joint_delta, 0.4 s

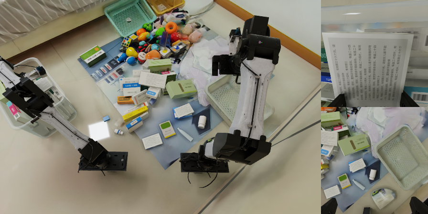R joints -13 77 98 -83 -5 -11, 277 -274 471, 48 -2 -88, -1 -100 2, 94. L joints 53 149 143 -76 13 99, 348 624 215, 25 -3 -97, -71 -69 -16, 68. Camera -165 -33 998, 47 1 -88, 2 -100 0

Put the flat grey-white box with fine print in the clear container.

R500500500500500500501 L499503507497495496460
